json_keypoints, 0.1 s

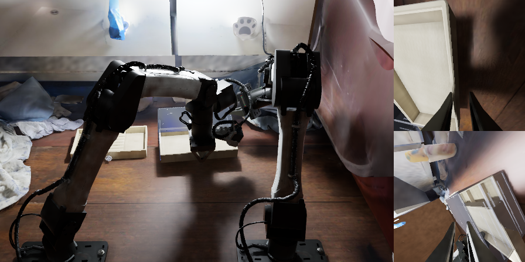R 450 -155 127, 28 82 -51, -43 -36 -83, 20. L 308 -74 61, 13 0 -99, -99 -9 -13, 28. Camera -555 -53 761, 81 -1 -58, -1 -100 0
{"right": {"points": [416.3, -253.3, 188.0, 458.5, -148.0, 144.0, 441.1, -162.6, 110.7]}, "left": {"points": [291.9, -73.8, 179.5, 283.8, -75.8, 57.4, 331.7, -71.6, 63.8]}}

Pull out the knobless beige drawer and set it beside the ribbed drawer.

{"right": {"points": [411.5, -254.6, 176.2, 452.3, -151.2, 126.8, 433.0, -166.7, 94.9]}, "left": {"points": [303.6, -69.4, 184.8, 278.6, -70.3, 65.0, 326.1, -66.2, 64.5]}}
